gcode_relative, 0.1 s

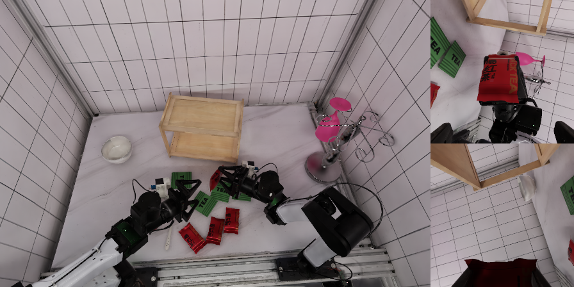R 298 -32 166, 53 84 -5, -30 13 -94, 47. L 215 54 206, 56 -77 -30, 30 -15 94, 92. Camera -99 10 948, 56 -3 -83, -7 -100 -1

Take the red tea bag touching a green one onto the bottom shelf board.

T1 G91 G1 X0.0 Y0.0 Z0.0 A0.0 B0.0 C0.0 S36.2
T2 G91 G1 X0.5 Y-0.2 Z0.6 A-0.2 B0.0 C0.2 S91.8
